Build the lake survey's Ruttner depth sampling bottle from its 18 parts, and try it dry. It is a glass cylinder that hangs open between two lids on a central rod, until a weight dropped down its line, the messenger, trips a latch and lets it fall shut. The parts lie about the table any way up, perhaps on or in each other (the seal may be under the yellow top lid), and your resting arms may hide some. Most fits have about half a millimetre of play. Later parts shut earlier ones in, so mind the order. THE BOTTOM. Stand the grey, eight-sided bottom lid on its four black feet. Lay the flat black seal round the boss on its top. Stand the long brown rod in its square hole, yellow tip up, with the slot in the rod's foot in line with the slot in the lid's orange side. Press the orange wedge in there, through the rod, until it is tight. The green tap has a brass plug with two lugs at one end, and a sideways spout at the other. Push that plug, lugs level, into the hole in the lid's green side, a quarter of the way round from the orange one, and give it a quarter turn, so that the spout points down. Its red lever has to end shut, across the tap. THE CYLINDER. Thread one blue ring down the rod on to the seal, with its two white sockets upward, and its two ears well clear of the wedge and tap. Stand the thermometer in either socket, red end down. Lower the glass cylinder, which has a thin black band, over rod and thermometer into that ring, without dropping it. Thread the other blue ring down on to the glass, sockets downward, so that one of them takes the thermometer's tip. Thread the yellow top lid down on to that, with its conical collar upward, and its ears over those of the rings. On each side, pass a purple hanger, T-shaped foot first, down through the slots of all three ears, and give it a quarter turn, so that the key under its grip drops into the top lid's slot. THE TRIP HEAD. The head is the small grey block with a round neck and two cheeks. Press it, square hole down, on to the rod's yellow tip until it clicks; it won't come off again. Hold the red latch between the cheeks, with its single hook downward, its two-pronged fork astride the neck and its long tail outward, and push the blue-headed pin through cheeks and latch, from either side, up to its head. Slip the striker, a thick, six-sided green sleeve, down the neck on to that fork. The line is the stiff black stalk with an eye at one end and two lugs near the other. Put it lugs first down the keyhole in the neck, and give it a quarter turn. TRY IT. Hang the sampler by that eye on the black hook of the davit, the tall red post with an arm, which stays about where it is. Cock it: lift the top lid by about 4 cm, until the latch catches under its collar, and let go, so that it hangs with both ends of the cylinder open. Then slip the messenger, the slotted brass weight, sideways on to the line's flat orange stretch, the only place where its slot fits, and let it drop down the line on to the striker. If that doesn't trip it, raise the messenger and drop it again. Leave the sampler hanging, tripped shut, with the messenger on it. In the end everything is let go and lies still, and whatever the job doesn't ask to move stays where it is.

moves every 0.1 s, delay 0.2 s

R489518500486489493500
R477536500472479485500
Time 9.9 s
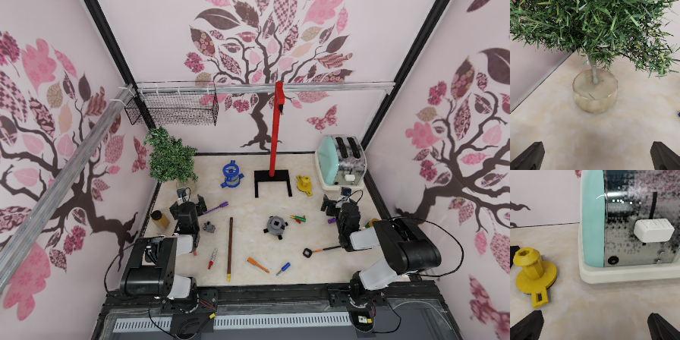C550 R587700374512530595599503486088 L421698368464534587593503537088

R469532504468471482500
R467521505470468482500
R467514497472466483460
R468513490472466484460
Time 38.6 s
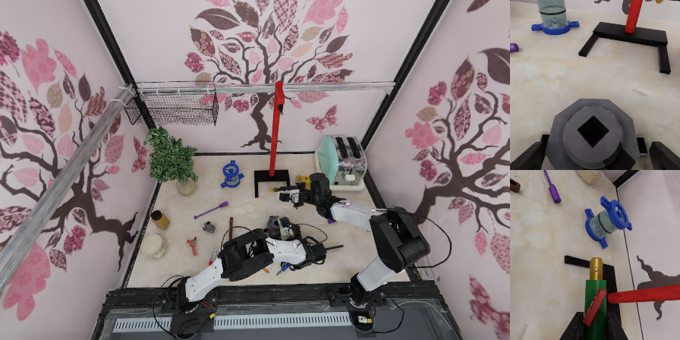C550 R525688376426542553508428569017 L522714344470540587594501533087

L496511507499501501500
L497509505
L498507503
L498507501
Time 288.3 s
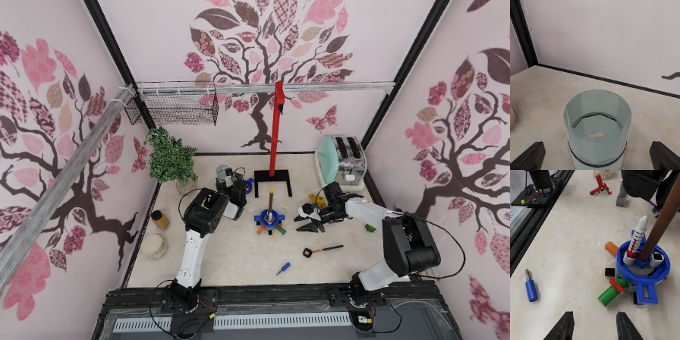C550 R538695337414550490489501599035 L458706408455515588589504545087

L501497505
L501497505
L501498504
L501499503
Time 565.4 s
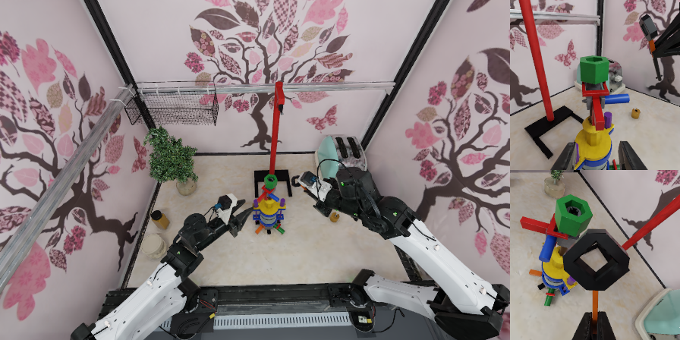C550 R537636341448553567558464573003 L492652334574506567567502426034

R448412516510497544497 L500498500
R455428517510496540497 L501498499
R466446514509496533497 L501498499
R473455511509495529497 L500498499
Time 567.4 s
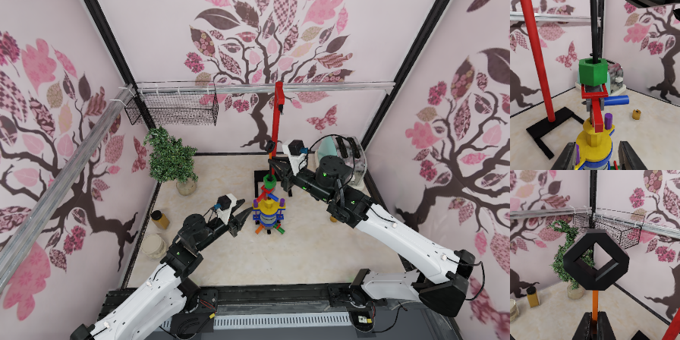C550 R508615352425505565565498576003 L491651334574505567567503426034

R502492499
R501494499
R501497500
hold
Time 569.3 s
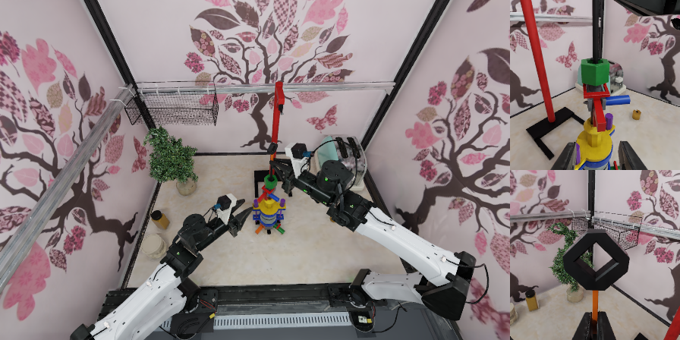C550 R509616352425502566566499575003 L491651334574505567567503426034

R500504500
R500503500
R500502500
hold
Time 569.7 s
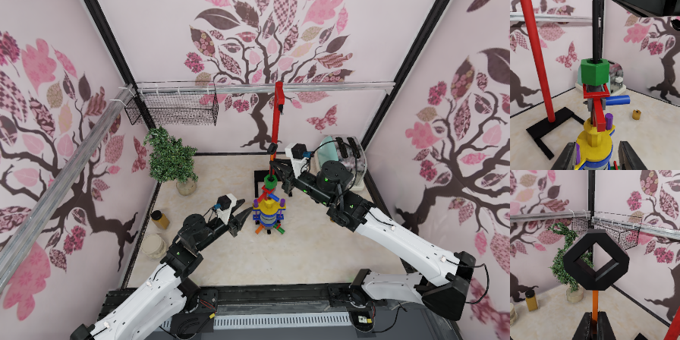C550 R509617352425502566566499575003 L491651334574505567567503426034

hold
R500503500501500501497
R500505500
R500508500
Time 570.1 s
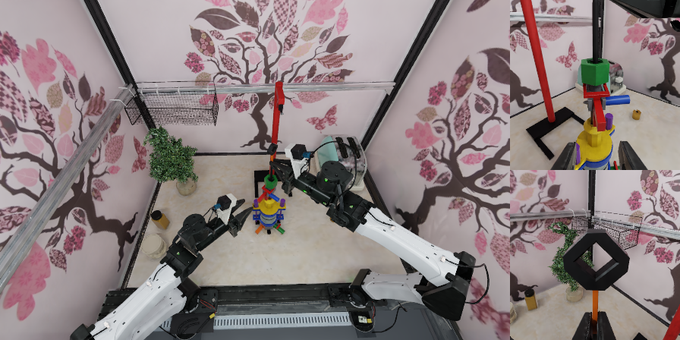C550 R509617352425502566566498575003 L491651334574505567567503426034

R500506500
R500503500
R500503500
R500504500
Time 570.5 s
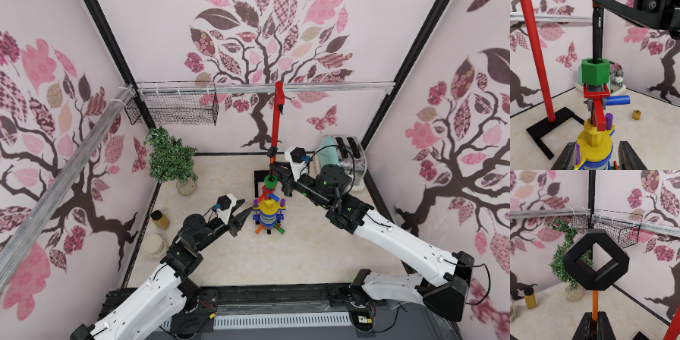C550 R509620352425501566566498575003 L491651334574505567567503426034

R500504500
R500504500
R500504500
R500503500
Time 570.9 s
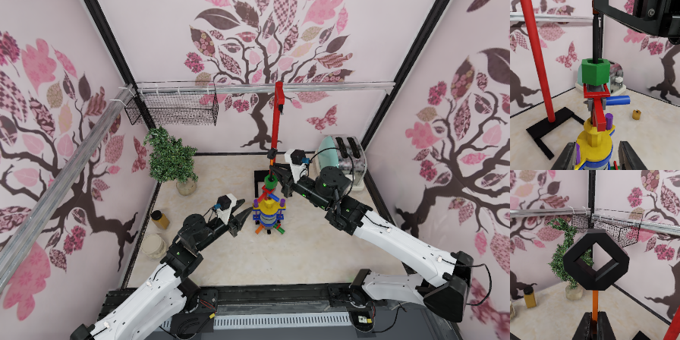C550 R509622352425501566566498575003 L491651334574505567567503426034

hold
hold
hold
R506500506500512501497
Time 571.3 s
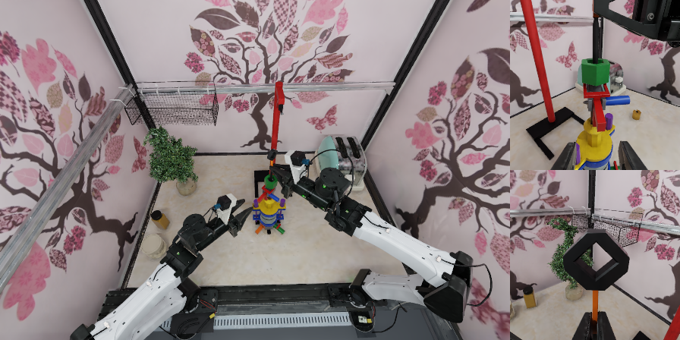C550 R510622352425501566566498575003 L491651334574505567567503426034

R513500511499523501497
R514500511499529502497
R513500508499531502497
R513499508499531502497
R512500508499532502497
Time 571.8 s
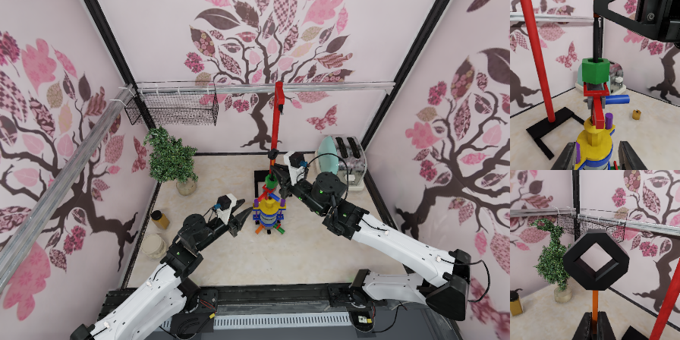C550 R510622353436500577577498564003 L491651334574505567567503426034

R510500508499531501497
R510500506499531501497
R510500505498531501497
R510500504498531501497
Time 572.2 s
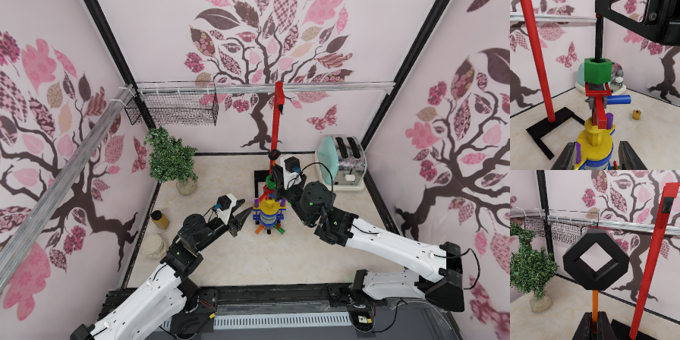C550 R511622352457499590590499543003 L491651334574505567567503426034

R506501503498528500497
R503501501499525500497
R500501501499519500497
R497501500499514499497
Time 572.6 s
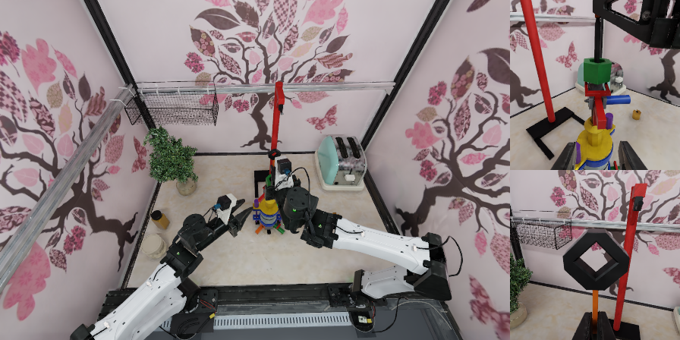C550 R511622353481499598598500519003 L491651334574505567567503426034

R497501500499509499497
R497501500499506499497
R497501499499503498497
R496501499
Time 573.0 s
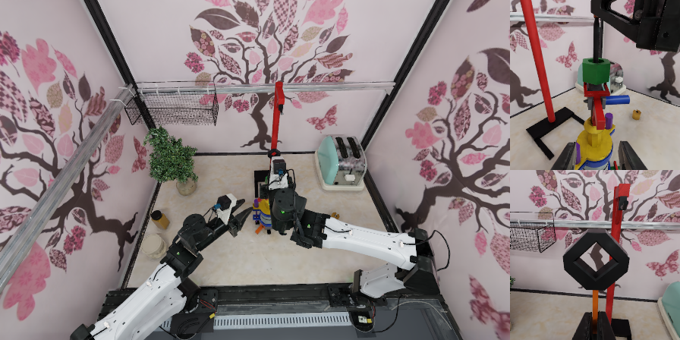C550 R511622353494499600600500506003 L491651334574505567567503426034

R496501500
R496501500
R496502500
R497502499
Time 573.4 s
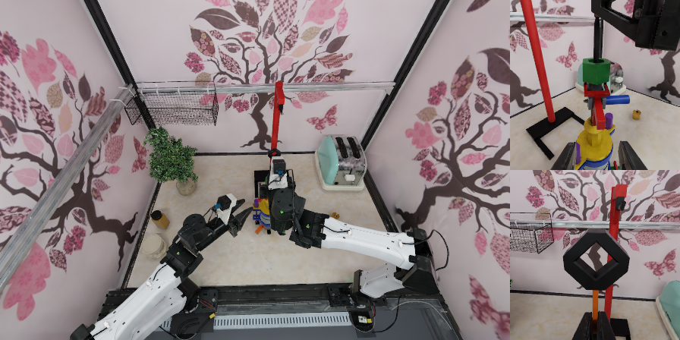C550 R510622353496499600600501504003 L491651334574505567567503426034

R497502499
R498502500
R498501500
hold
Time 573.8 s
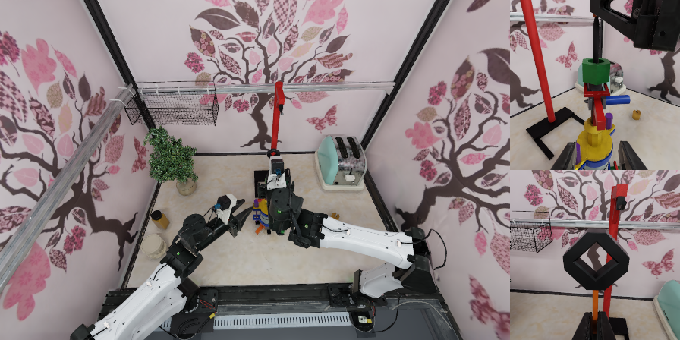C550 R510622353496499600600499504003 L491651334574505567567503426034

hold
R499501500500499500523
R499500500500500500523
R499501500500500500517
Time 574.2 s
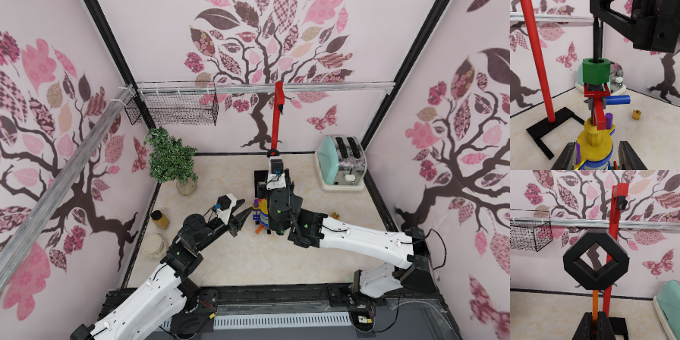C550 R510622353496499600600499504005 L491651334574505567567503426034

hold
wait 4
R492501498501488501500
R485503497501477501500
R487506496501470500500
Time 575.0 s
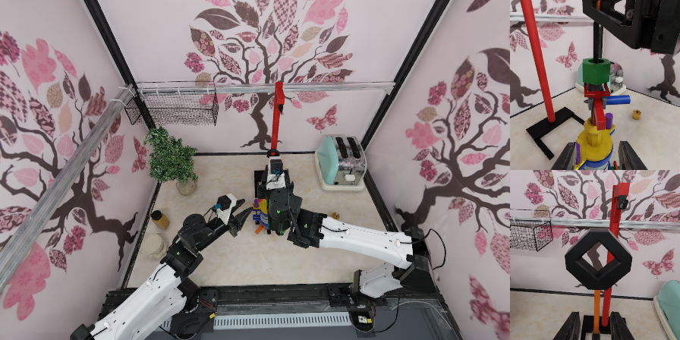C550 R509622353495500600600498504024 L491651334574505567567503426035

R494503494501467501500
R498501494502467502500
R496503492501466502500
R494504490501466502500
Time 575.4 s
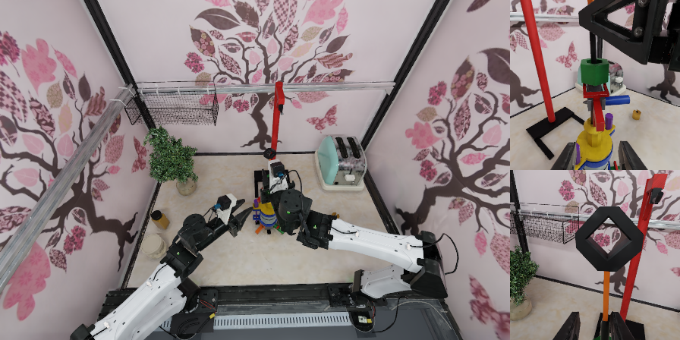C550 R507625352467500594594497533025 L491651334574505567567503426035

R493505489501465503500
R496505492501469503500
R499504496501472504500
R502502500501480504500
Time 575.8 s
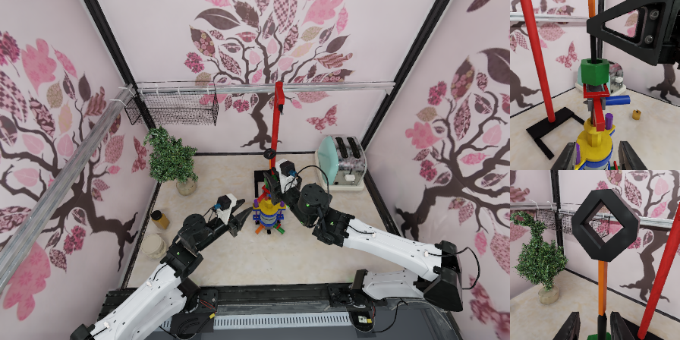C550 R508628352444501583583497556025 L491651334574505567567503426035

R505501502500486504500
R504498499501491504500
R503495497501494504500
R502495496501496504500
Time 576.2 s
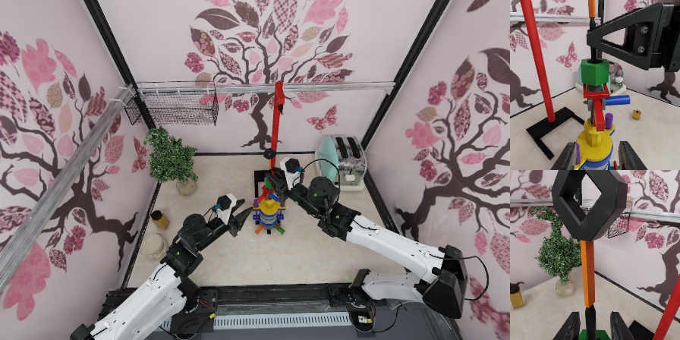C550 R509631354431502573573499569025 L491651334574505567567503426035

R504495497501498504500
R505495498501499504500
R506495499501500504500
R505495499501500503500
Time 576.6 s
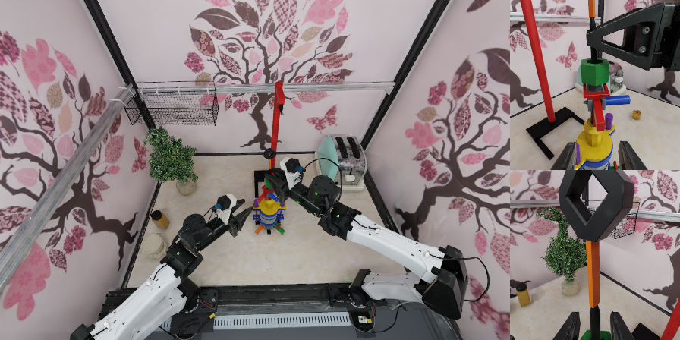C550 R508631354428502569569499572025 L491651334574505567567503426035

R504495500
R502496500
hold
hold
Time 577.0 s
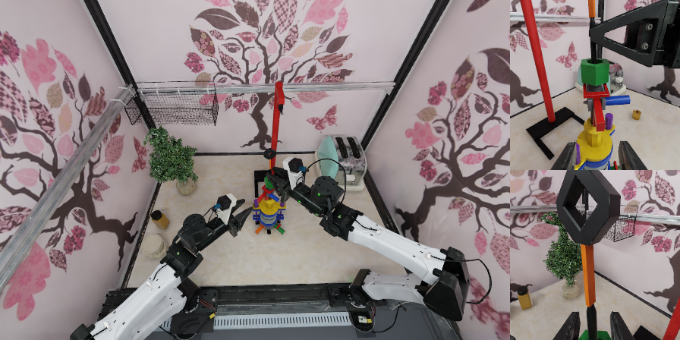C550 R509629353428499569569501572025 L491651334574505567567503426035

R500502500
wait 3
R497501501500494500500
R494501501500487500500
R493501501500487500500
R491501499500490500495
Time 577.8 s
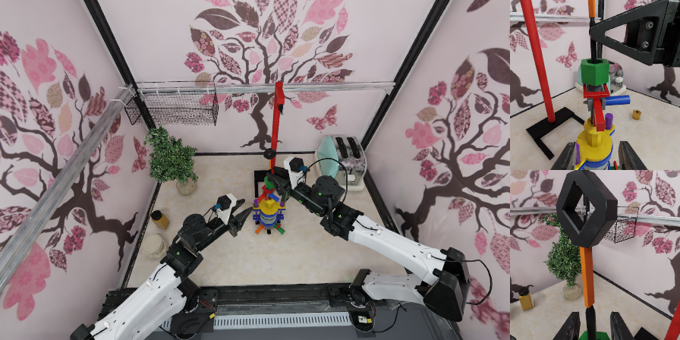C550 R510629354426499567567501574025 L491651334574505567567503426035

R490501497500493500495
R493499498500496500500
R495498500
R496499502
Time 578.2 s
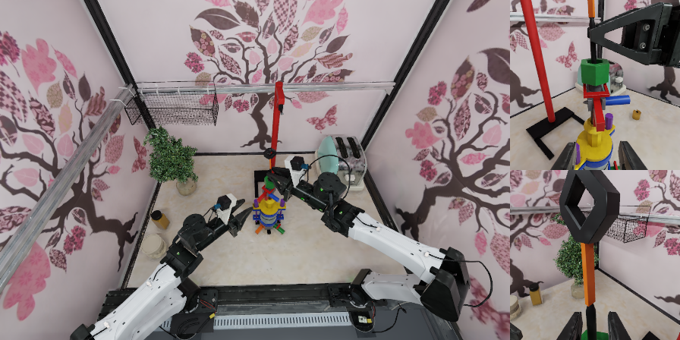C550 R509630354421499561561501579020 L491651334574505567567503426035

R497498502
R498497502500500501479
R500494501501500501479
R500494500501500501493
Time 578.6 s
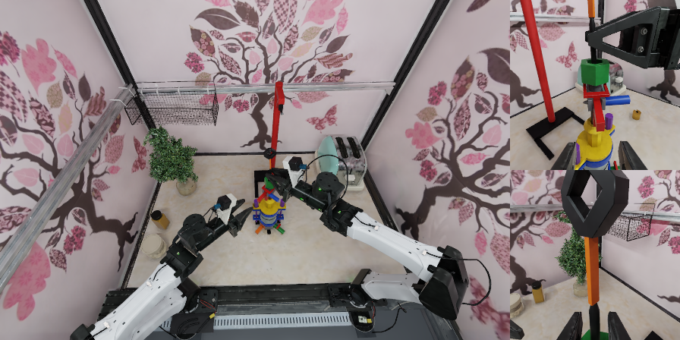C550 R508631354420500560560502580014 L491651334574505567567503426035

R500495500501500501493
R500495499501500501493
R501495499
R500496499
R501496499
R501496499
R500496499
R500496499
R500496499
R501497499
R501497499
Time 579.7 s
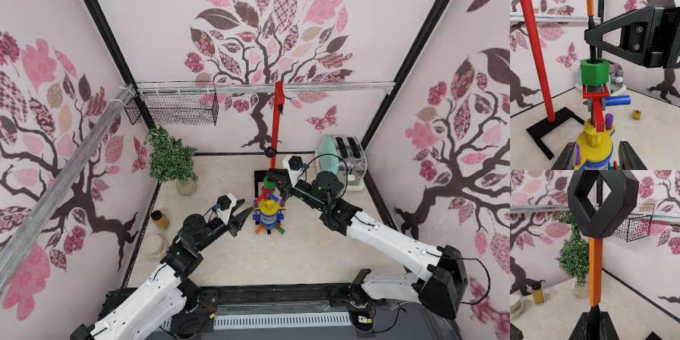C550 R508631354420500560560502580007 L491651334574505567567503426035

R500497499
R500497499
R501497500
R501497500
R501497500
R500497499
R501497500
R500497499
R501498500
R500498499
R501498500
R500498499
R501498500
R500498499
R501498500
R500498499
R507501505503508501493
R513504511504516501493
R514504510504523501493
R512503507503526501493
R511503506502529500493
R514503507502530500493
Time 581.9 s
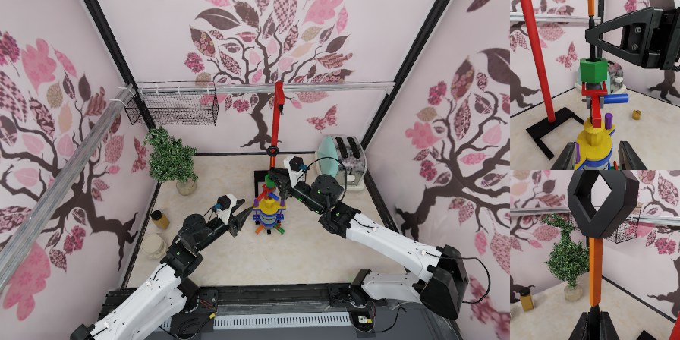C550 R509631355427497569569501573007 L491651334574505567567503426035

R514503506502531500493
R513503506501531500493
R512503507501531500493
R511503507500531500493
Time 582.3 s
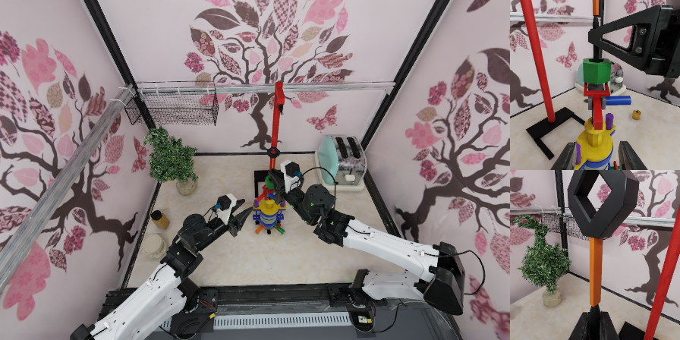C550 R510630354448496585586501552007 L491651334574505567567503426035

R510503506500530499493
R510504505500530498493
R507505503499527498493
R503505502499524497493
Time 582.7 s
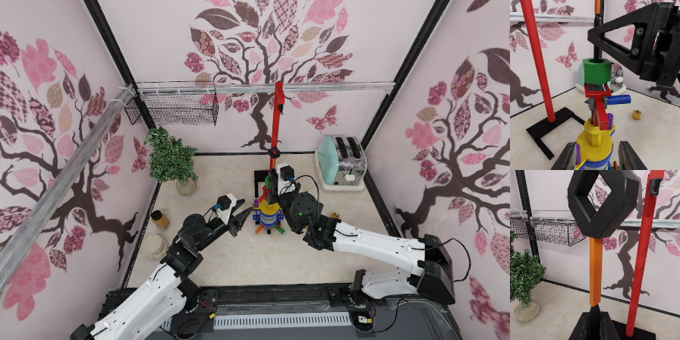C550 R510630354469494595595502532007 L491651334574505567567503426035

R499506501499518496493
R496507501499513496493
R497507501499508496493
R497508501498505495493
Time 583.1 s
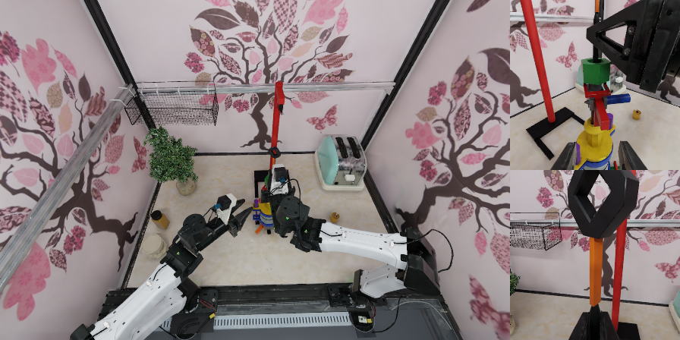C550 R510630354489494599599503511007 L491651334574505567567503426035

R497508500498503495493
R495508500498501495493
R494508500498500494493
R494508500499500494493
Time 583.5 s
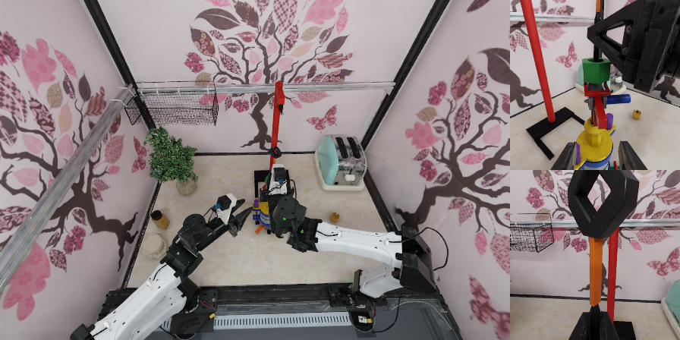C550 R511630354494493600600504506007 L491651334574505567567503426035

R494508500499500494493
R495507500499500495493
R497507501499500496493
R498507501499500497493
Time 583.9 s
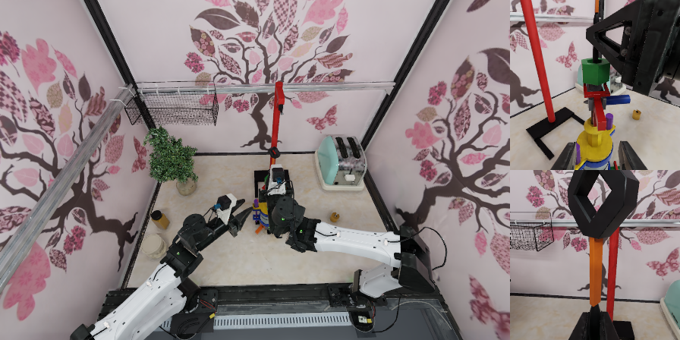C550 R510630354495494600600502505007 L491651334574505567567503426035

R498507501
R499506501
R499506501
R499506501
R499506501
R499506501
R499506501
R499505500
R499505500
R499505500
R499505500
R499504500
R499504500
R500504500
R500504500
R500503500
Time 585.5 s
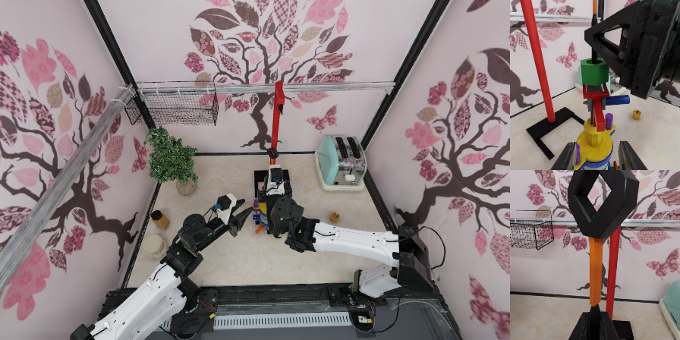C550 R509630354495494600600500505007 L491651334574505567567503426035

R500502500
hold
hold
R500498501
